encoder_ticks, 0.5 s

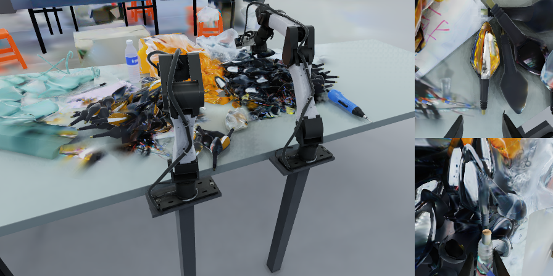R joints -10 129 131 -54 -2 -87, 573 -325 201, 62 -6 -78, 76 -18 62, 18. L joints -13 77 55 -61 5 32, 229 163 100, 11 -11 -99, -71 -71 0, 40. Camera -594 414 678, 74 -32 -59, -39 -92 1
1937,3519,3542,1437,2025,1056,18,1903,2919,2669,1354,2109,2412,40

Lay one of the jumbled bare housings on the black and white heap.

1926,3529,3538,1461,2006,1037,0,1903,2919,2669,1354,2109,2412,40
